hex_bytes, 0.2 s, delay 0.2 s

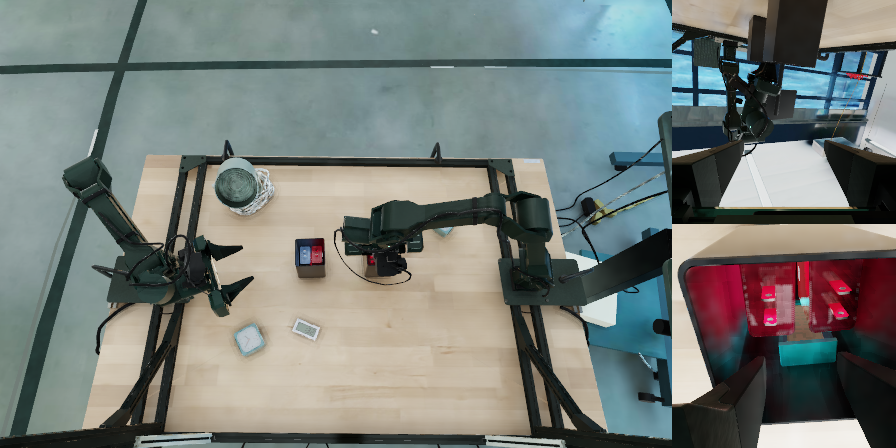R 118 968 375, -2 98 21, -100 -1 -6, 38. L -204 874 292, 92 6 39, -40 14 91, 80. Camera 1056, 1 91 41, 100 -1 0

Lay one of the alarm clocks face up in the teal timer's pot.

7E57F577980080080088C800800800800800800000
